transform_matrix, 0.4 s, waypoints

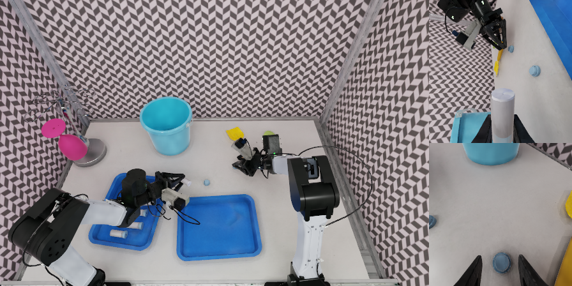R 467 -146 43, 42 70 -58, 86 -51 0, 41. L 345 66 111, 59 -75 -30, -32 11 -94, 22. Camera -124 -63 881, 64 1 -77, 0 -100 -1
right matrix: 0.296 0.860 0.417 0.467 0.497 -0.511 0.701 -0.146 0.816 0.000 -0.579 0.043; gripper: 0.041
left matrix: -0.736 -0.324 0.595 0.345 -0.654 0.114 -0.747 0.066 0.174 -0.939 -0.296 0.111; gripper: 0.022

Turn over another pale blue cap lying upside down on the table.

right matrix: 0.291 0.865 0.409 0.467 0.491 -0.502 0.712 -0.145 0.821 -0.006 -0.571 0.042
left matrix: -0.764 -0.263 0.589 0.344 -0.630 0.103 -0.770 0.064 0.141 -0.959 -0.244 0.120; gripper: 0.017
